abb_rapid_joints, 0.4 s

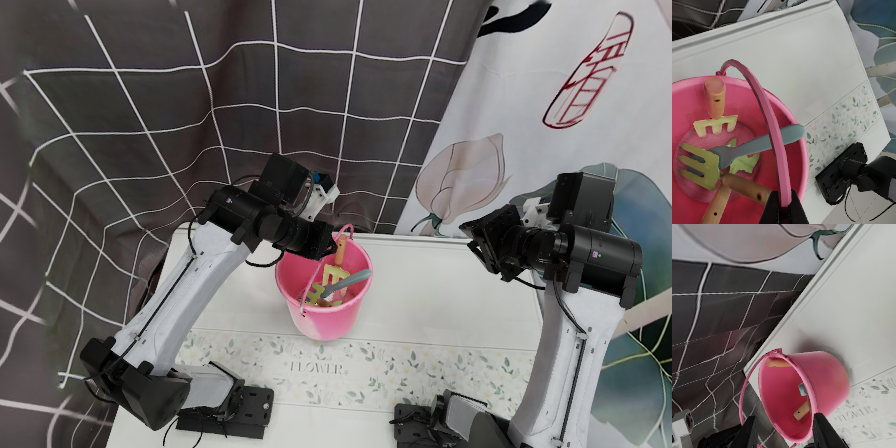R joints -12 74 103 -87 -30 44, 260 -201 368, 55 39 -74, -52 -53 -67, 34. L joints -24 78 88 -71 27 -11, 252 35 291, 21 -58 -79, -41 -78 47, 6. Camera -86 5 913, 53 3 -85, 10 -99 2
T_ROB_R: MoveAbsJ [-11.9,73.9,102.8,-87.2,-29.6,43.8], vmax, fine, tool0;
T_ROB_R: g_MoveTo 34.4;
T_ROB_L: MoveAbsJ [-24.2,78.5,87.9,-70.5,26.6,-10.5], vmax, fine, tool0;
T_ROB_L: g_MoveTo 6.3;

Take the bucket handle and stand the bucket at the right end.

T_ROB_R: MoveAbsJ [9.2,85.3,111.0,-87.8,-39.3,68.7], vmax, fine, tool0;
T_ROB_R: g_MoveTo 34.8;
T_ROB_L: MoveAbsJ [-23.8,85.1,98.0,-77.5,38.8,9.3], vmax, fine, tool0;
T_ROB_L: g_MoveTo 0.0;
